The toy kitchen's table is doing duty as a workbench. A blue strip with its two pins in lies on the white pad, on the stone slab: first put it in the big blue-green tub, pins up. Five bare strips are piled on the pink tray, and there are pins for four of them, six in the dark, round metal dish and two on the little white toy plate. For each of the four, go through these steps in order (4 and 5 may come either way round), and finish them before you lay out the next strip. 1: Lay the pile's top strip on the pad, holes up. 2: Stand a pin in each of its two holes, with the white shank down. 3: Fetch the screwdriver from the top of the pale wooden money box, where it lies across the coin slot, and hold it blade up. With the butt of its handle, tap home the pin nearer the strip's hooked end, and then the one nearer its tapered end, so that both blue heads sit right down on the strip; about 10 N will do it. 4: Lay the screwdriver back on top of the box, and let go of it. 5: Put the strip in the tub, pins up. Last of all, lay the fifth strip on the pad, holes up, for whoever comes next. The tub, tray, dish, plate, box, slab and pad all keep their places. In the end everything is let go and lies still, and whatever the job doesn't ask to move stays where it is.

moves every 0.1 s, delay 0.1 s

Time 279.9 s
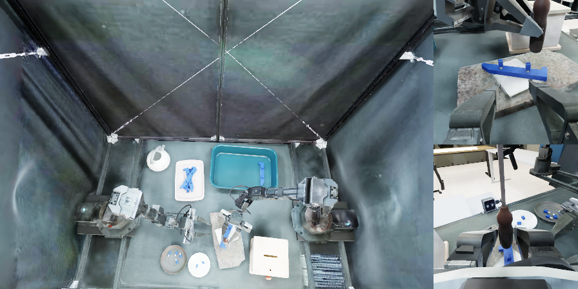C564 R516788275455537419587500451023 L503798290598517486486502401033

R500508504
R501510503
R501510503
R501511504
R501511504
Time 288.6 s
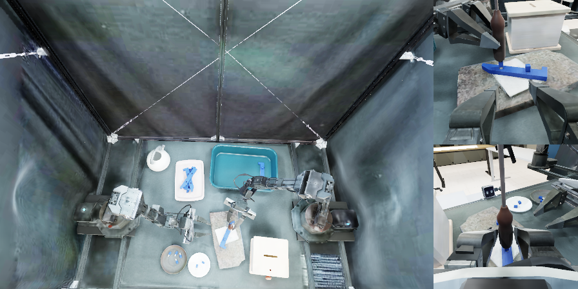C564 R522794289455537419587500451023 L503798290598517486486502401034

R504513501499500497490
R504514500499500497490
R505515500499500496490
R506516500500500496490
R506515500500500497490
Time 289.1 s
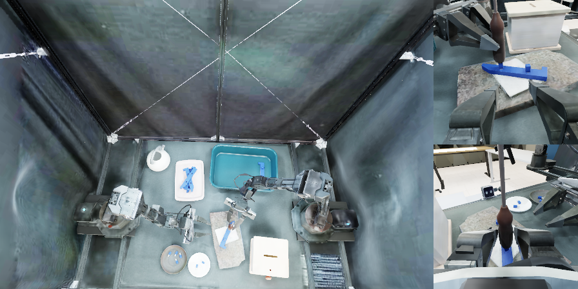C564 R522795289454535419587500451023 L503798290598517486486502401034

R506516501500500497490
R506517500500500496490
R507519500500500495490
R507519501501500495490
R507518500501499495490
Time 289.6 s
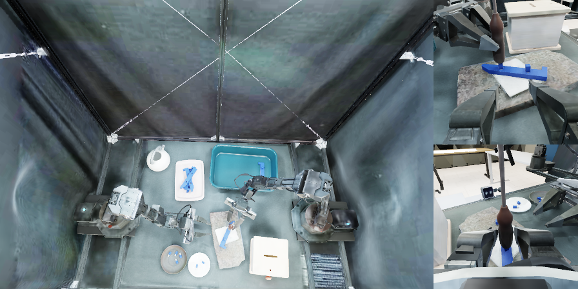C564 R522795289453534419587501450023 L503798290598517486486502401034

R507519501501499495490
R507519501501499495490
R507518500501499495490
R506518500501500495490
R506518500501500495490
R507518500501500495490
R502503499501499495490
R497487499501499494490
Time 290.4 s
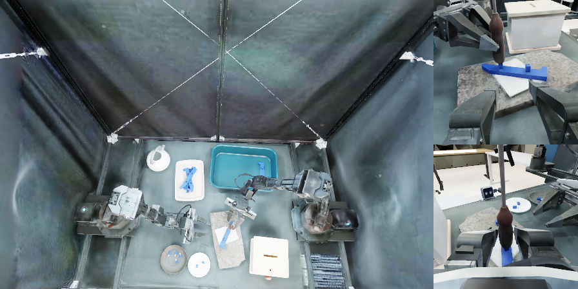C564 R523795289453534418587500450023 L503798290598517486486502401034

R497474499501499495490
R495461499
R497471498
R497485497
R497495498
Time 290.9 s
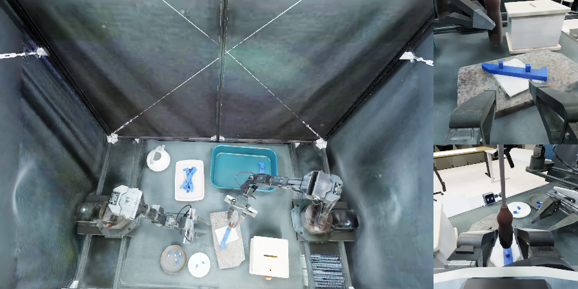C564 R523786290455537419587496450023 L503798290598517486486502401034

R496497498
R497497498
R497497498
R498498498
R498499499
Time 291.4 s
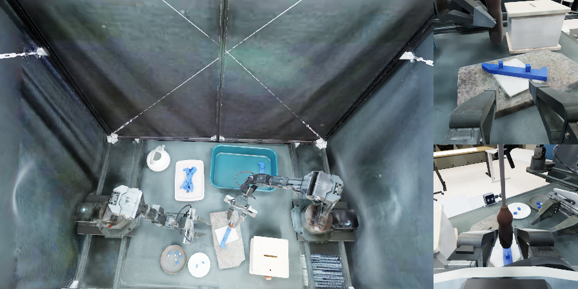C564 R522785289455537419587496451023 L503798290598517486486502401034

hold
hold
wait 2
R503499497499502492490
R505498494497504484490
R507496492497505481490
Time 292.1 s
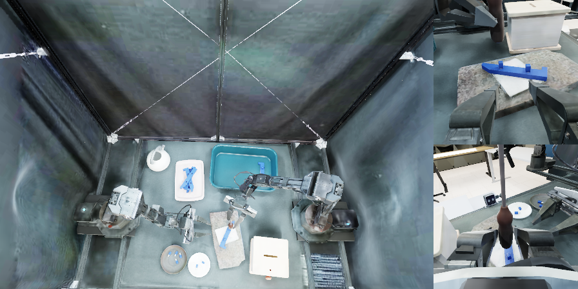C564 R523785288457539419585486449023 L503798290598517486486502401034

R507496492497506480490
R506496493498507480490
R506496493498507480490
R506496492498507481490
R506496493499508481490
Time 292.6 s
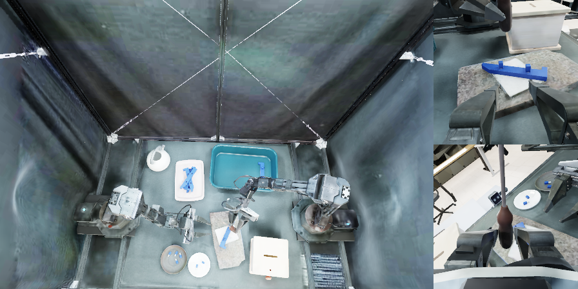C564 R527783284463548421569456442023 L503798290598517486486502401034

R506496493499509482490
R506497493500509482490
R506497493500510481490
R505497493500510482490
R505497493500510483490
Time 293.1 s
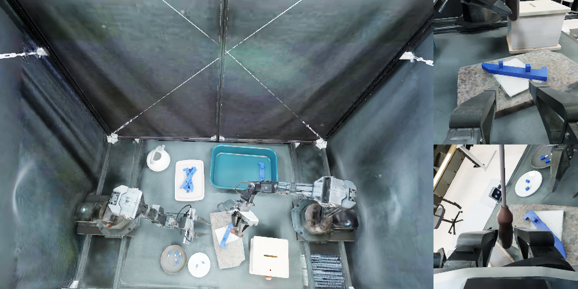C564 R530782280468558425540436434023 L503798290598517486486502401034

R505497494500511483490
R505498494501512483490
R505498494501512483490
R505498493502512484490
R505498493502512484490
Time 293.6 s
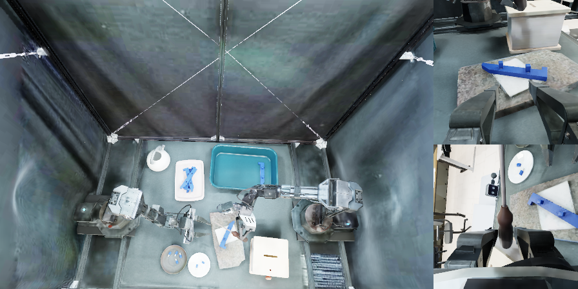C564 R534781277473566430505428430023 L503798290598517486486502401034

R505498492502513485490
R505498493502514485490
R505499493502514485490
R505500493502514485490
R505500493502515486490
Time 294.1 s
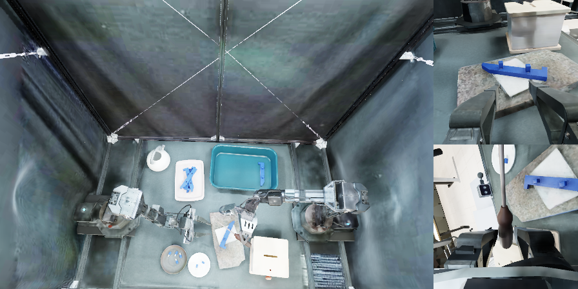C564 R537780273478574436469433433023 L503798290598517486486502401034

R505500493502515487490
R506501493503515487490
R507502493503516487490
R507503493503516487490
R507504493503517487490
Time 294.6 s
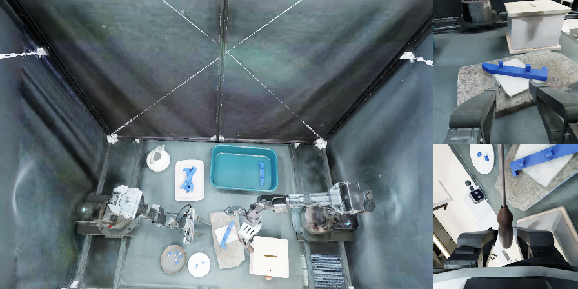C564 R540779269479580444439445444023 L503798290598517486486502401034

R509506493502517487490
R508505494502517488490
R508505494503518488490
R508506494503518489490
R508506494503518489490
